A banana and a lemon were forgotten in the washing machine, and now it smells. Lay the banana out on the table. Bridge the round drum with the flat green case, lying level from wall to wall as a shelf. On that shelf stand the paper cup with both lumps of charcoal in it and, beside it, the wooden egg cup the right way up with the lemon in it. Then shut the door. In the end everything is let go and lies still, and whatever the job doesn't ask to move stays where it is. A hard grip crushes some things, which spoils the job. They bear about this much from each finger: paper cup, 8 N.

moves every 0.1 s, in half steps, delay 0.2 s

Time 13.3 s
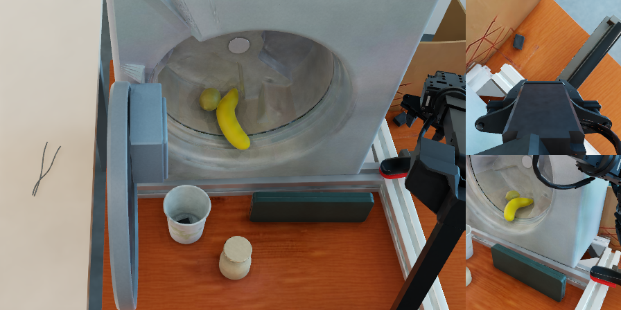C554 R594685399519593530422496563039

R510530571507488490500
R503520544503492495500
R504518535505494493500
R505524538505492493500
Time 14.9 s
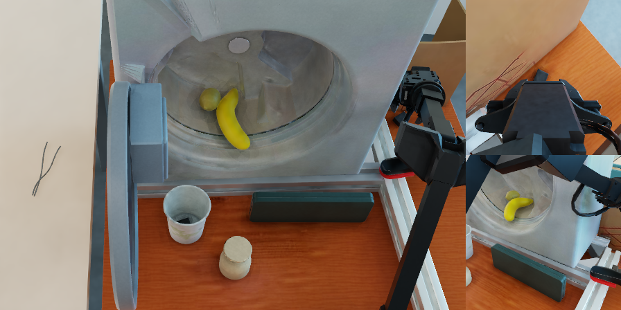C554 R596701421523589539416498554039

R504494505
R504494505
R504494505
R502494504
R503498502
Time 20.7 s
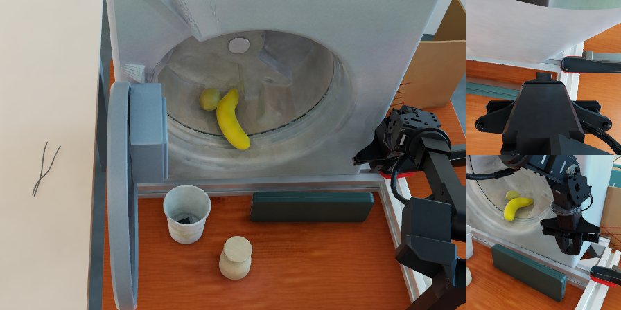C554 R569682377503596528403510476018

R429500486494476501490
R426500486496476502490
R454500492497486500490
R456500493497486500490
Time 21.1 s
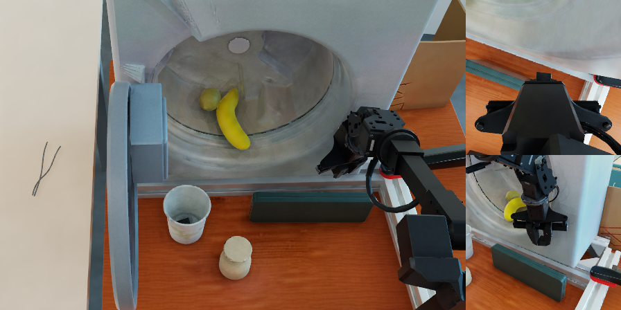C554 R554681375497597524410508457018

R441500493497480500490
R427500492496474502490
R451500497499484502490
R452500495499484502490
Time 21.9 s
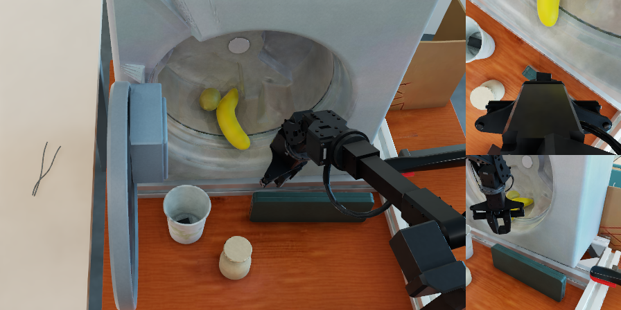C554 R532681370489598518425504434018

R438508487497482500490
R426508484497476500490
R448506490497484500490
R451512492497486500490
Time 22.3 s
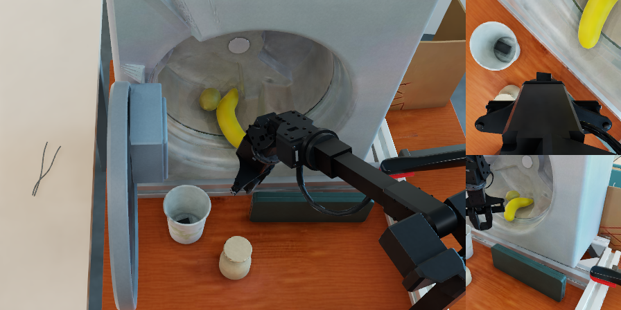C554 R520682367486598515435502424018

R438518490499482502490
R429520486499478502490
R437528489499480502490
R445534495499484502490
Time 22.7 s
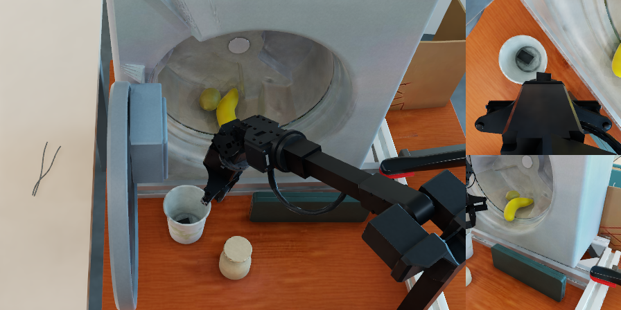C554 R509685364485598510445500416018

R467526498500492500490
R486530500
R497536505500500500490
R499540502
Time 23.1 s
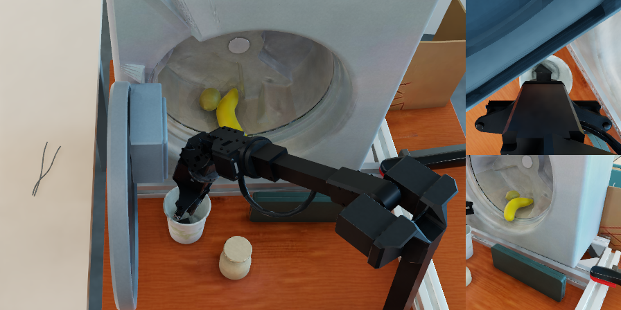C554 R500689363483598508453499412018

R499536502
R498528503
R498524503
R498518503
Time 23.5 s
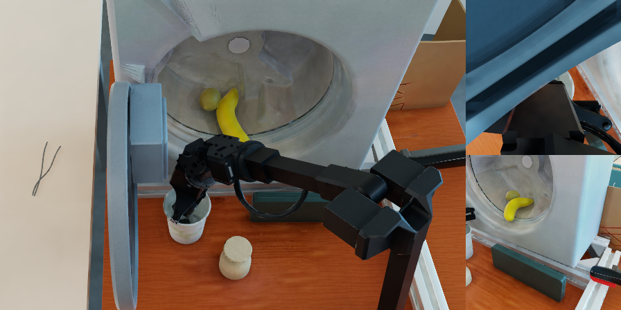C554 R500695363483598508452499412018

R499518502
R496518502
R497522500
R496520502
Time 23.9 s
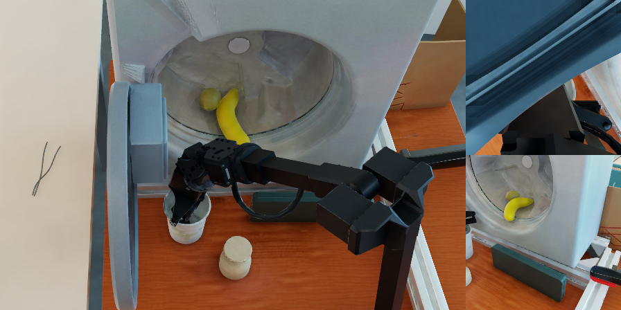C554 R499697364483598508452499412018

R499516502498500499514
R499510502500500500507
R499506502
R499504502
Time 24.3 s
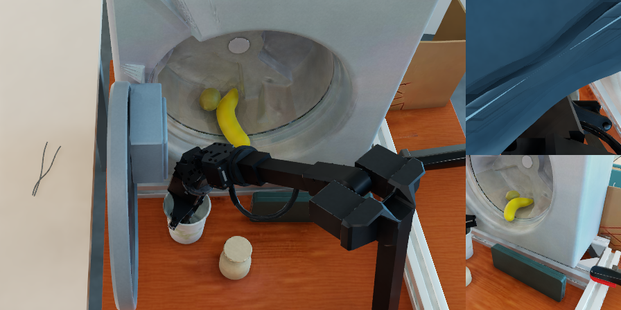C554 R499700364483598508452499412023

R499506502
R499506502
R499504502
hold
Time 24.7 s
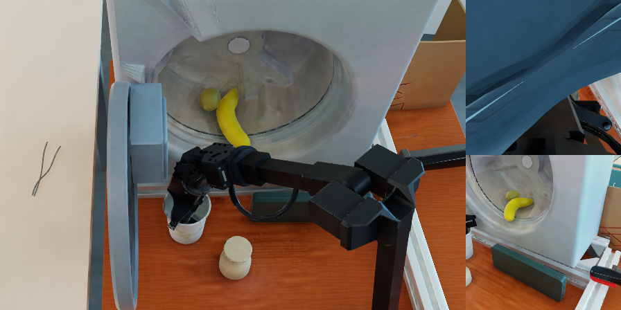C554 R499700364483598508452499412024

hold
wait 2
R506472502
R508442506502504501500
R514430508
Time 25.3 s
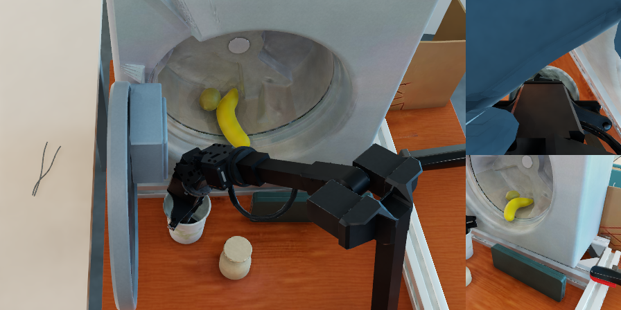C554 R499700364483598508452499412024

R519426508505504503500
R530438527509510509500
R546450543512518514500
R537468534509516509500
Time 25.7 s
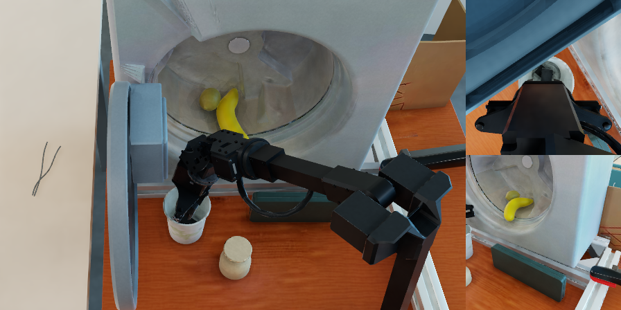C554 R501690363482598507452498412024

R524468542512518511500
R519466556516520516500
R516464553516520516500
R523468561516524516523
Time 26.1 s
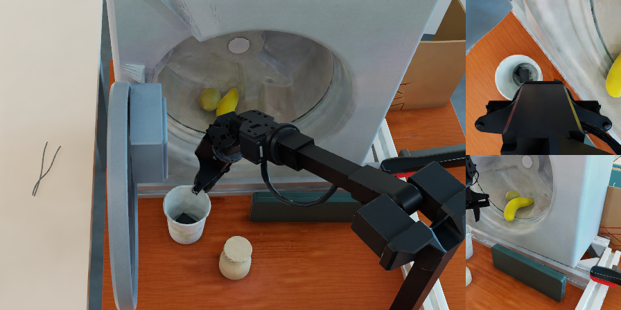C554 R507684371477596516442500418024

R521466564517526517523
R520474548513520512514
R517482542511516513500
R515484540511516513500
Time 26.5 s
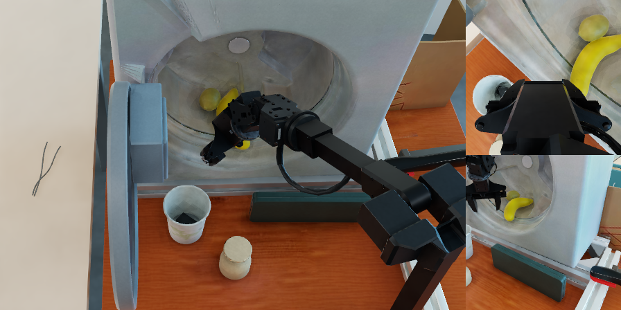C554 R511679381471591529431501427046

R517484542510516510500
R516488533507514507500
R509492519504508505500
R507496517504506505500
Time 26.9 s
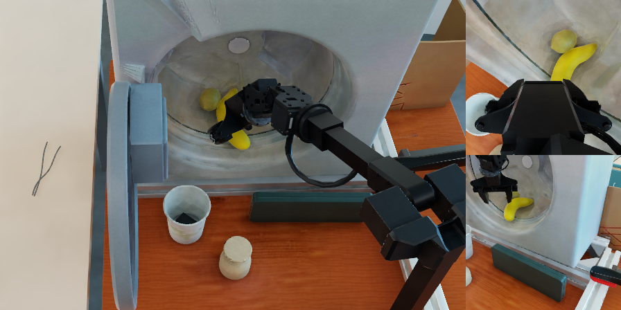C554 R514676388467586539424500435047

R506498519505508503500
R508500520505508503500
R508498520505506503500
R509498521504506505500
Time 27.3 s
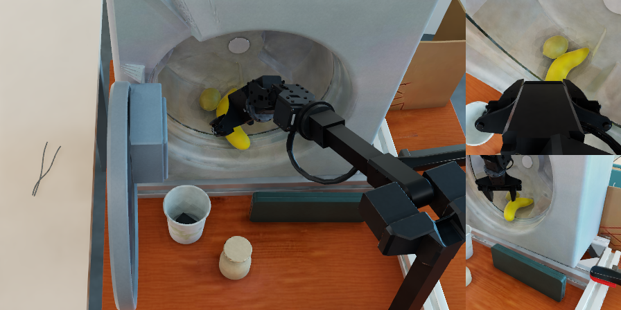C554 R514676391466584542422500438047

R509496521504508505500
R507498515503506502500
R504498508
R504496505
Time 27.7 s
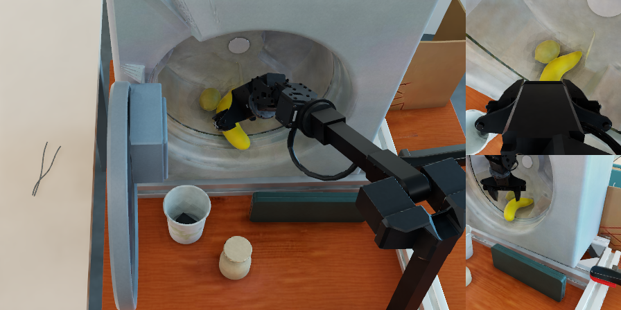C554 R515676394466582545420499441047

R504496505
R504496505
R504496505
R503498502
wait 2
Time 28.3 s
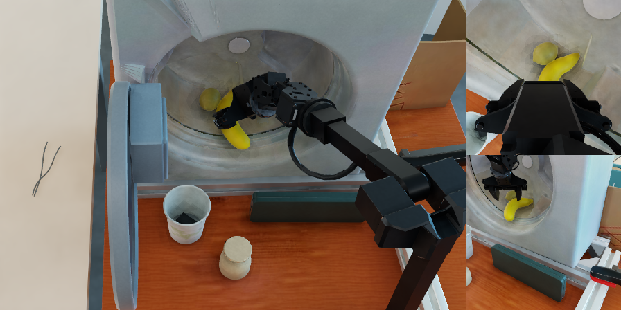C554 R515676395466582546419499441047

hold
R499520502
R499538504498500499500
R497544500
R494540501
R493534500
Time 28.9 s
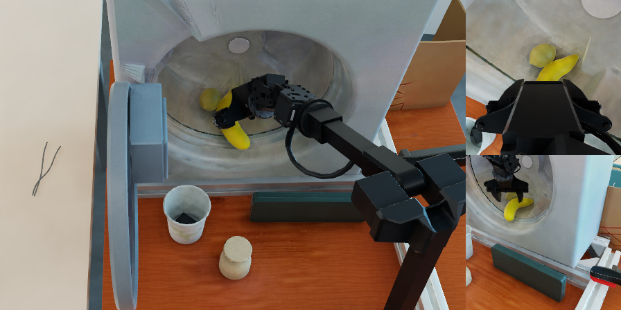C554 R515679396466581547418499442047

R491536499
R493524495496498499470
R497514493496498499470
R499506494498498499482
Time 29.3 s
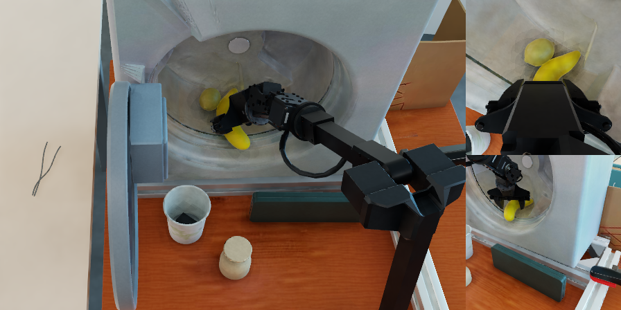C554 R515685398466581548418499443041

R498508496498498499489
R498506496498498499490
R496508495498496499490
R498506496
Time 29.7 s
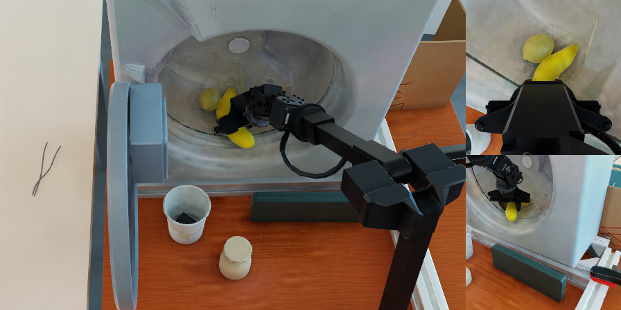C554 R515685397467582547417498444028

R495480497503498500490
R493456493
R496446492
R497444490503498502490
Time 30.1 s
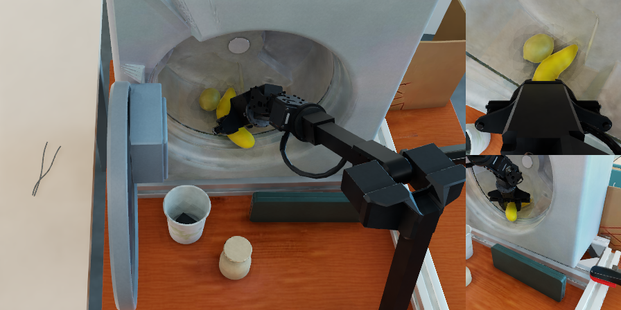C554 R515685397467582546418499443028

R498456499505500503490
R501478498
R502486501
R502488501
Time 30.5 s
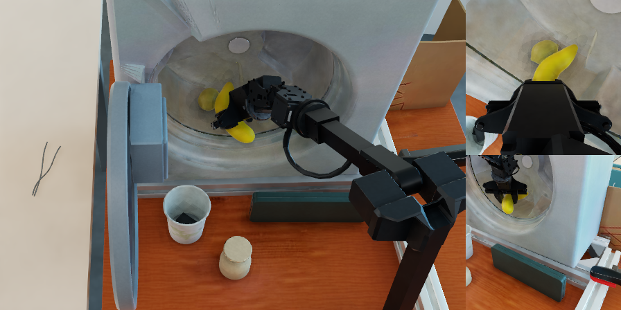C554 R514679395466582545419499442028

R501488498
R500488500
R500490500
R502494501
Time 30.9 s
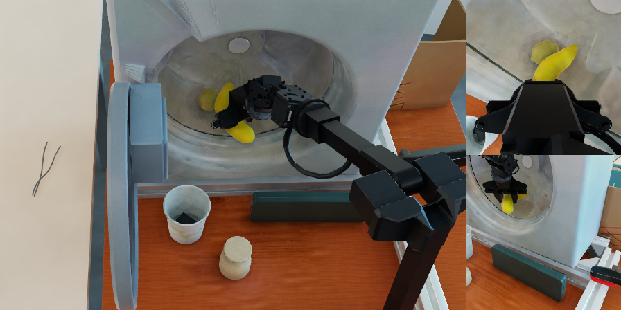C554 R514679395466582545419498442028

hold
hold
hold
R515500479503502502490
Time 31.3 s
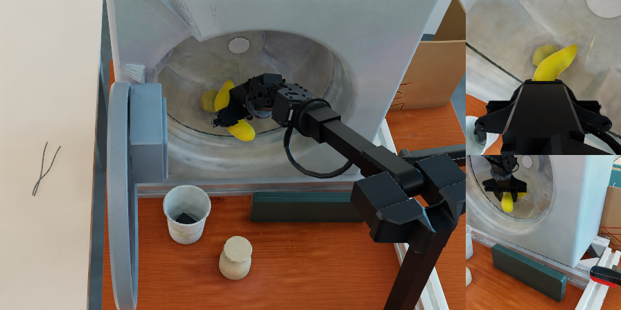C554 R514678395466582546419498442028

R529502457505504506490
R517504436506502509490
R498510430507498510490
R492510435506496509490
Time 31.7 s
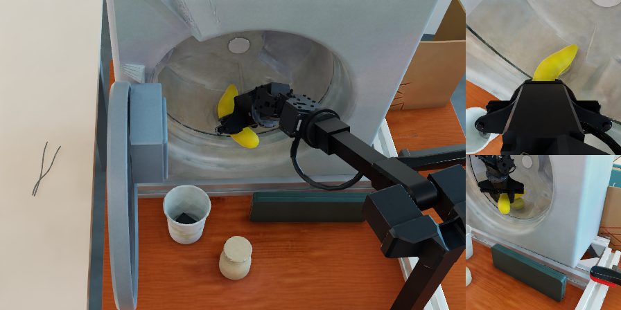C554 R516677390464580548419498442028

R483512434504496508490
R477516432507496507490
R474518430507496507490
R475518428505496506490
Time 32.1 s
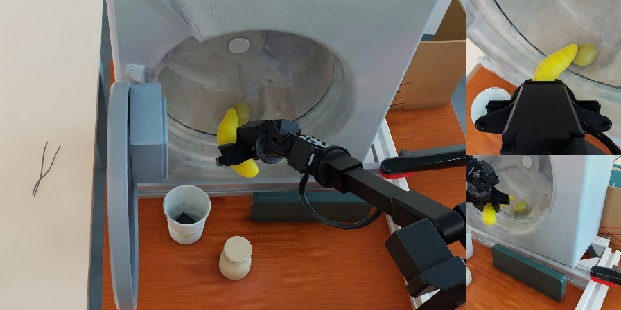C554 R514679378458575551419495441028

R474516430504496505490
R472516429504494505490
R474514430502496504490
R475514428500496503490
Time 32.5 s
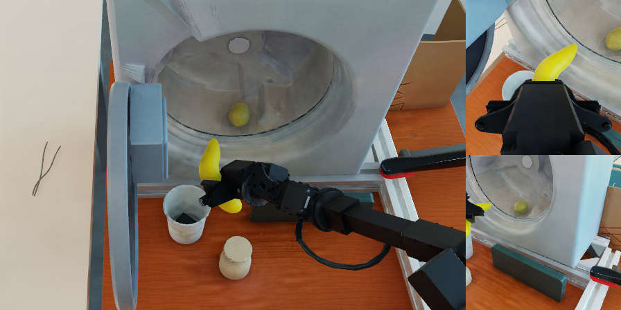C554 R508681364453570553422494438028

R477514429503496500490
R478514428
R481514427500496497490
R481514427498494496490
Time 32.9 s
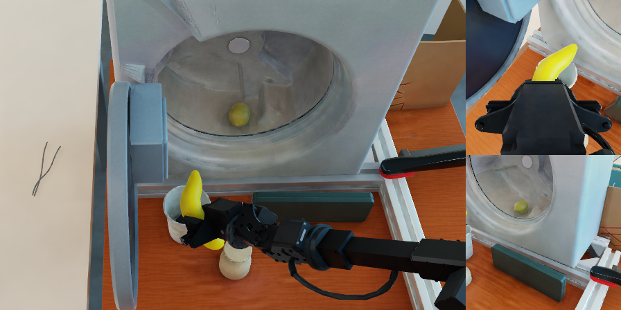C554 R502683350449568553423492437028

R482524433495498489490
R479536436493500485490
R480542439493502483490
R478554455491506481490
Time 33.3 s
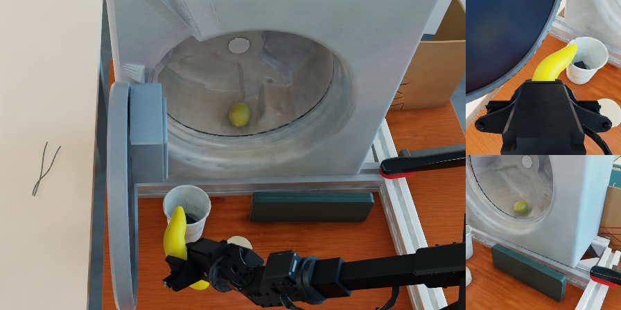C554 R498686336450571550424492436028

R477558471490508483490
R483556483490510483490
R488540489495506487490
R492534494497504490490
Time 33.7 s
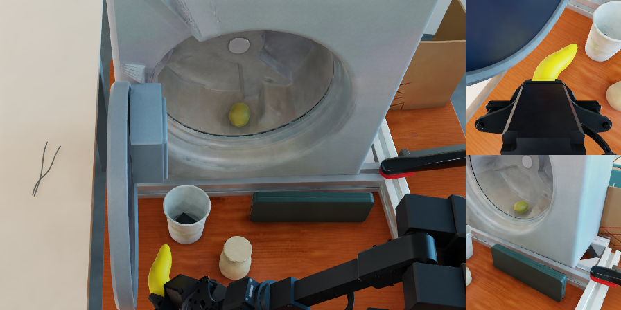C554 R493696328459579546421495439028

R495534497499502494490
R497532498
R500526497500498493490
R501520498500498493490
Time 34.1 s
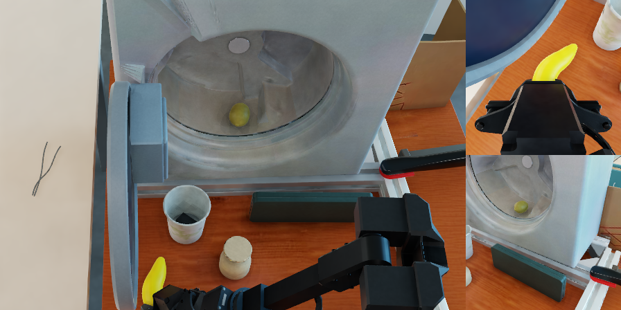C554 R491702326464581545418496442028

R503518500
R506520499
R506520499
R507522497
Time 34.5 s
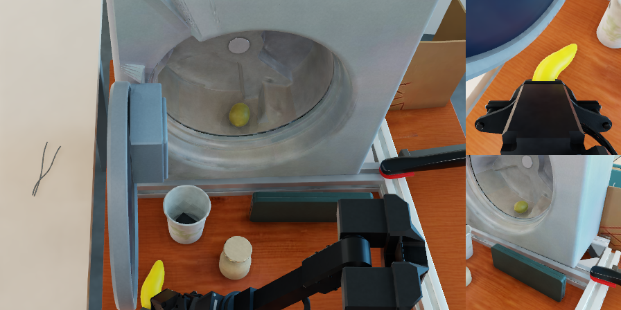C554 R490704327465582546419498442028

R507516497
R508512499499500494518
R506508499498500496518
R506508499500500497512
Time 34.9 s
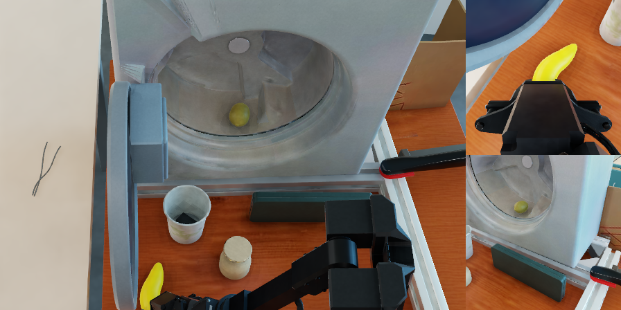C554 R490706327464581546419497442030

R507508500
R507508500
R504504498
R503502500
